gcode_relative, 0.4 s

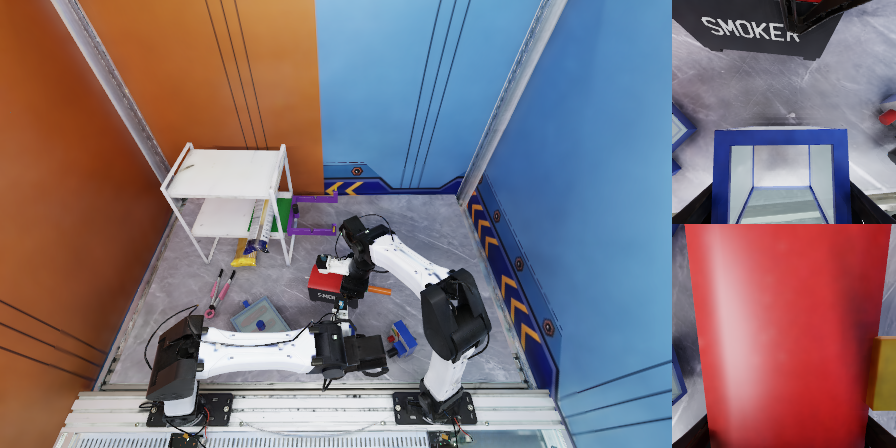R 298 -100 103, 5 24 -97, 98 -21 -1, 78. L 131 -67 112, 49 -5 -87, -11 -99 0, 78. Camera -125 -63 879, 64 0 -76, -1 -100 -1

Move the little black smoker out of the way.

T1 G91 G1 X2.0 Y-20.2 Z7.1 A0.2 B-0.1 C-14.3 S36.6
T2 G91 G1 X0.0 Y0.0 Z0.0 A0.0 B0.0 C0.0 S36.8
